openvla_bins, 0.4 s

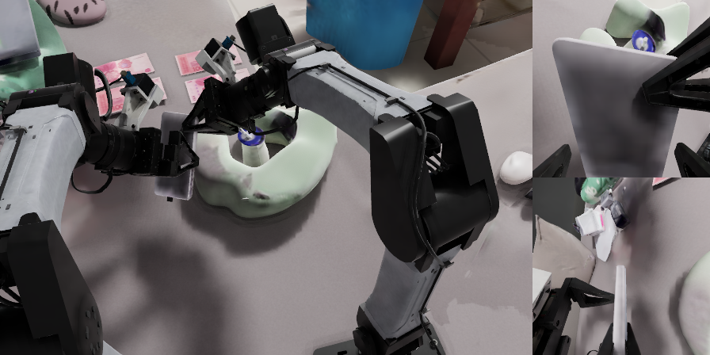R -121 -83 696, -83 30 47, 53 14 84, 9. L -154 -26 690, 49 14 86, 87 2 -50, 94. Camera 721, 0 -58 -82

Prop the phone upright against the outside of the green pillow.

142 121 112 111 145 145 0 113 124 103 128 128 126 255
